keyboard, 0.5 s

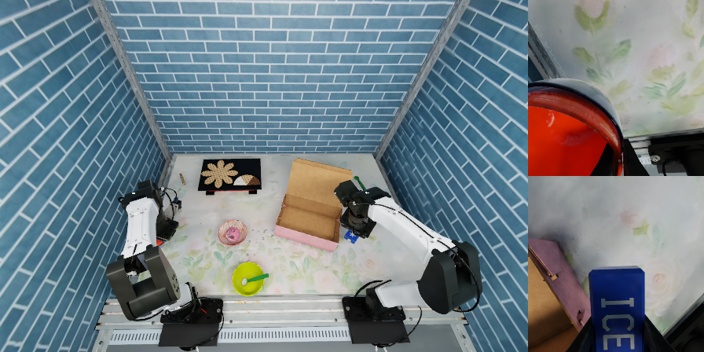R 349 754 376, 30 94 14, 74 -14 -66, 40. L -342 748 337, -11 99 -1, 96 10 -27, 9. Camera 889, 1 77 64, 100 -1 0

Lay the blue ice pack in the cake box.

R> a54 r9 w21 k2 q12 l3 x11 L> a6 f38 s43 q7 x9
